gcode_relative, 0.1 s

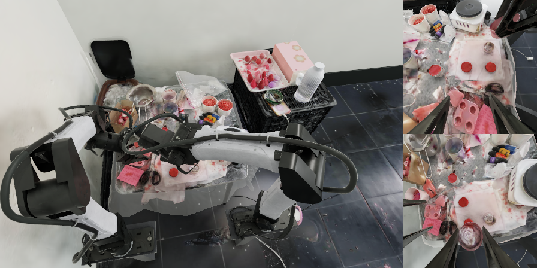R 232 19 135, 51 2 -86, -21 -97 -14, 37. L 278 138 96, 6 -70 -71, -100 -5 -3, 63. Camera -123 -2 775, 54 -8 -84, -15 -99 0

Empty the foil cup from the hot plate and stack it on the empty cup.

T1 G91 G1 X-5.7 Y-4.2 Z-6.8 A0.8 B-6.2 C6.9 S30.5
T2 G91 G1 X5.7 Y-17.0 Z-5.0 A0.0 B0.3 C-3.2 S62.2
